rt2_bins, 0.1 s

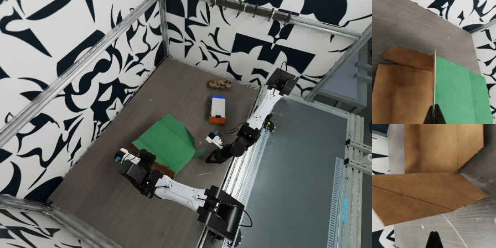R 161 69 77, 63 54 -56, -19 -59 -79, 0. L 425 192 175, 54 -67 -51, -18 -68 71, 3. Camera 127 384 944, 22 -45 -87, -90 -44 0

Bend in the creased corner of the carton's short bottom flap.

0 128 128 128 128 128 128 255 128 128 128 128 128 128 255
